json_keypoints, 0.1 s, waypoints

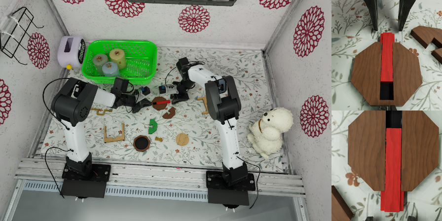R 385 -49 14, -12 42 -90, 96 27 -1, 32. L 354 69 15, 21 -81 -55, -97 -26 1, 4. Camera -164 -44 912, 48 3 -88, 6 -100 0
{"right": {"points": [399.4, -99.5, 122.1, 359.6, -55.9, 14.4, 409.8, -42.0, 14.1]}, "left": {"points": [329.1, 165.4, 80.9, 342.4, 65.5, 14.7, 365.7, 71.6, 14.5]}}

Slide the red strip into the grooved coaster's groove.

{"right": {"points": [399.5, -99.8, 121.3, 364.9, -54.7, 13.6, 405.2, -43.8, 13.3]}, "left": {"points": [329.4, 165.2, 81.3, 343.3, 65.3, 15.3, 365.7, 71.3, 15.0]}}
